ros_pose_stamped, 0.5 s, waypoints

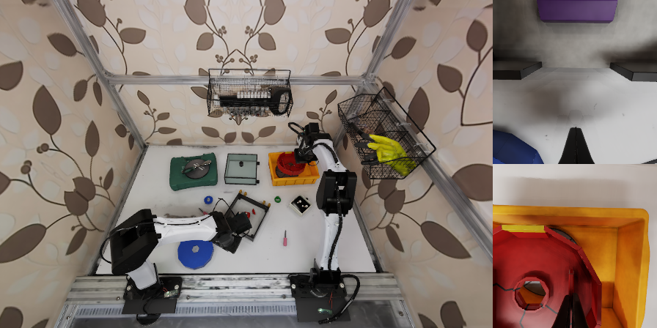R 529 -313 110, 36 5 -93, 8 -100 -2, 4. L 152 32 30, 11 -5 -99, -48 -88 -1, 0. Camera -121 -35 885, 63 -1 -78, -1 -100 0
right_pose: {position: {x: 0.5288, y: -0.3131, z: 0.1097}, orientation: {x: -0.982, y: -0.039, z: -0.184, w: 0.019}}
right_gripper: {position: 0.0043}
left_pose: {position: {x: 0.1516, y: 0.0315, z: 0.0300}, orientation: {x: 0.967, y: -0.247, z: 0.060, w: 0.010}}
left_gripper: {position: 0.0000}

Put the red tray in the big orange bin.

right_pose: {position: {x: 0.5352, y: -0.3221, z: 0.1196}, orientation: {x: -0.978, y: -0.031, z: -0.205, w: 0.009}}
right_gripper: {position: 0.0000}
left_pose: {position: {x: 0.1526, y: 0.0280, z: 0.0342}, orientation: {x: 0.967, y: -0.248, z: 0.064, w: 0.016}}
